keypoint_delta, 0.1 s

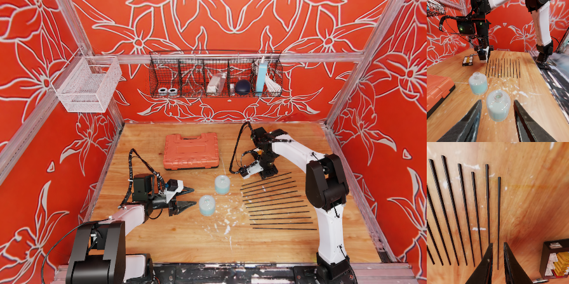R 213 831 511, 1 100 -1, -29 1 96, 17. L -83 749 370, 96 17 22, 22 -1 -98, 49. Camera 877, 0 76 65, 100 0 0

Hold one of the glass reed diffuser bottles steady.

R497517501499499504502499496 L507515502508501460490501539
